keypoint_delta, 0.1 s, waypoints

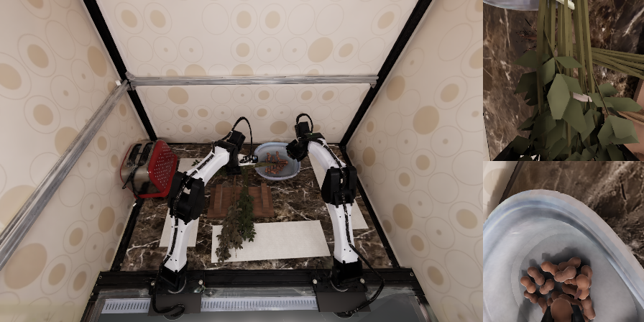R 267 803 711, -15 89 44, 62 43 -66, 12. L -33 770 604, 7 92 39, 10 38 -92, 71. Camera 896, 0 77 64, 100 0 0

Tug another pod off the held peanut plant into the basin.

R493533498492502490496496507 L499497500497485537504514465
